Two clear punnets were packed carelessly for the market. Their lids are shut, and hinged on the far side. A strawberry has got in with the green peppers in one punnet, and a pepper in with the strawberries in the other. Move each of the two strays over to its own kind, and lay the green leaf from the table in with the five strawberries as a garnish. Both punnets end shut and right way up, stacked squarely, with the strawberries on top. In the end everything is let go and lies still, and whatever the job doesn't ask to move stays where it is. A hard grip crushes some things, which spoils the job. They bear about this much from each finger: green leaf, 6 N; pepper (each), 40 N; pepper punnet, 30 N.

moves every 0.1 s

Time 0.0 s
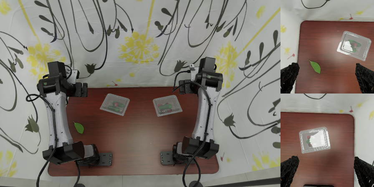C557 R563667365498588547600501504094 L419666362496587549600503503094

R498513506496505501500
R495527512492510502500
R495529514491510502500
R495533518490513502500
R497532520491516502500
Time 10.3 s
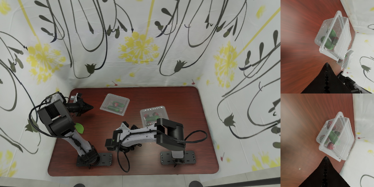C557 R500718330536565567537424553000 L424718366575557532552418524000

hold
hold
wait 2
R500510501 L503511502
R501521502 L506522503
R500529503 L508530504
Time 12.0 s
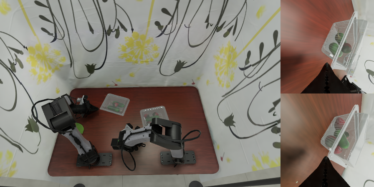C557 R506730333539564567532423555000 L430730369574559532553419526000

R496502510501501506500 L511502502
R494500507501501507500 L508500501
R492499506501501507500 L506499500503499499500
R493498505501501507500 L506499499503500499500
R493498505501502507500 L506498498503500499500
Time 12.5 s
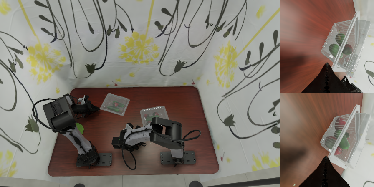C557 R506730334538564567532423556000 L431731370574559532553419527000

R493499505501502507500 L506497499503500499500
R494499504501502506500 L505496500503500499500
R495499502501501504500 L503494502504500500500
R497500501 L501494502503500500500
R498500501 L501496501
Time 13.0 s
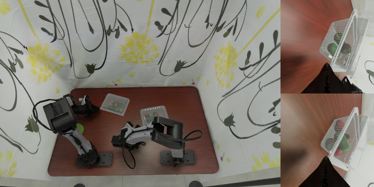C557 R505730335536565567536424554000 L432730369574558533553419524000

hold
hold
hold
R500494501 L501495500
R501488502 L502490501
R501483503 L503484501
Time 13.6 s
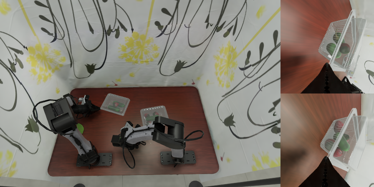C557 R505729336535566567539425554000 L432729370574558534553418524000

R502480503 L503481502
R503479503 L503479502
R504479502499499496500 L502478503
R506489504499499495500 L504488504
R507498506499499495500 L507497505
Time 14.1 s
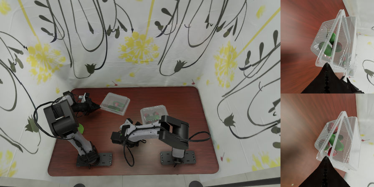C557 R504724337534566567541426553000 L434724370574558534553418523000

R508507508499499495500 L509507506
R508512508499499496500 L509512507
R506502509499498497500 L507501508501499500500
R502488509500498497500 L504488510502499499500
R499474513 L503474515504499499500
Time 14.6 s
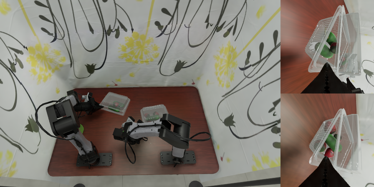C557 R507724341536566566539425553000 L439725372575557533552418524000

R497464515 L502463519506499499500
R499458520499498498500 L504455525507499499500
R502456523499498496500 L506453527507499498500
R504459527498497494500 L508456529506499497500
R503462530498497493500 L509459532505499497500
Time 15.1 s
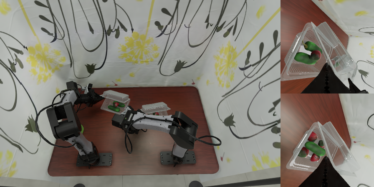C557 R506709351534566567543426552000 L442710381576553538551415515000

R500470533498496493500 L510465537505499497500
R496475536498496494500 L510471542506498497500
R495485526498496494500 L506483534504498498500
R490492529498496495500 L504492539505498498500
R487500534498496495500 L504497545505498498500
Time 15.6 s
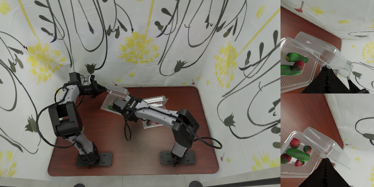C557 R506699363536566566540425552000 L447701391578548540548413511000

R487503531498497496500 L502498541506498499500
R486501506499497498500 L491495518505498500500
R484499480499496500500 L478493496504498500500
R484498468499497500500 L474493485504499501500
R504499473499502505500 L487487478505503505514
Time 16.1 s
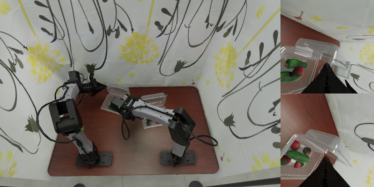C557 R503699362535565567536425555000 L444700394578545543546412510001

R526499484499508511500 L508481474506509510508
R536499491498510513500 L520480475506512511505
R539501495497510516500 L525482475505513513500
R534506497497509518500 L523483477505513515505
R529510497496508517500 L519482481506511516505
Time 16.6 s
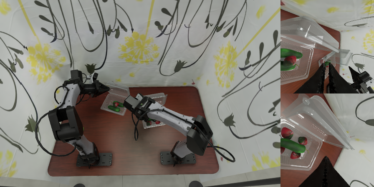C557 R521697359535570562553430548000 L454692383580550533554416497010

R525509501496506518500 L519479481507512517509
R522508505496505519500 L520479480507512517506
R518509506496504518500 L517482482506511516500
R517507509496503519500 L519485480506511517506
R516507511496503520500 L520486480507511518506
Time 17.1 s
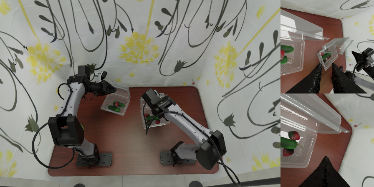C557 R537698359531577556573443539000 L465685375578559523563424482021

R513507511497502518500 L517488483507510517500
R512506514498501520500 L519489484508511517506
R513506518499501521500 L520491485508511518506
R510505518499500519500 L516494488507509516500
R508503522500499520500 L516496489508510516505
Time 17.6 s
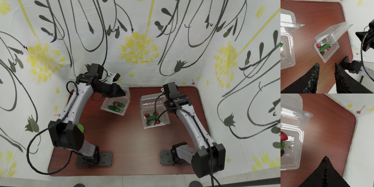C557 R552699362524584548587459528000 L478681365572569513568435467029

R508502526501498521500 L517498490509510517505
R508500527502499520500 L515498493509509516500
R508498534503499520500 L518499493509510516505
R507494541505498521500 L517503496509509517505
R508491544507499520500 L518504497509509516500
